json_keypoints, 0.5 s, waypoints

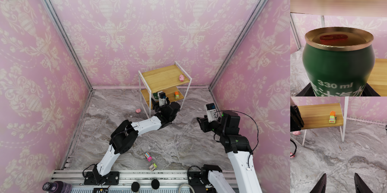R 266 -281 259, 79 21 -58, 26 -97 0, 47. L 441 -29 229, 91 41 -6, 41 -91 2, 65. Camera -101 42 906, 63 1 -77, 0 -100 -1
{"right": {"points": [171.3, -306.5, 328.5, 257.0, -248.6, 258.8, 274.4, -313.8, 258.8]}, "left": {"points": [332.0, -78.0, 236.7, 458.9, -68.1, 230.3, 423.9, 9.9, 228.6]}}

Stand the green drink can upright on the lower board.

{"right": {"points": [171.3, -306.5, 328.6, 257.0, -248.5, 258.9, 274.5, -314.0, 258.9]}, "left": {"points": [337.4, -81.3, 211.8, 456.9, -58.4, 201.9, 440.7, -16.8, 202.8]}}
